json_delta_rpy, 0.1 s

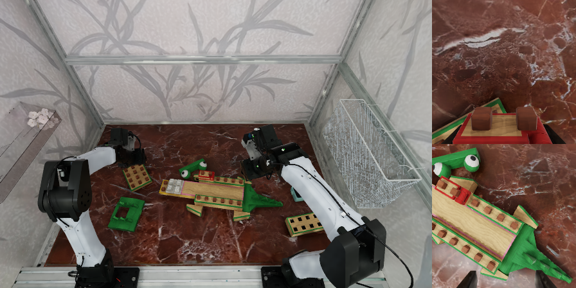R 302 -171 214, 39 27 -88, 37 -92 -12, 50. L 464 297 61, 50 -8 -86, 10 -98 15, 63. Camera -130 -57 876, 64 0 -77, 0 -100 -1

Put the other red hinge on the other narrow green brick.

{"right": {"position": {"x": 8.8, "y": 21.2, "z": 5.2}, "rotation": {"roll": 1.0, "pitch": 0.0, "yaw": 3.0}}, "left": {"position": {"x": -7.1, "y": -18.5, "z": 6.8}, "rotation": {"roll": 0.4, "pitch": -4.0, "yaw": -4.9}, "grip": 0.23}}
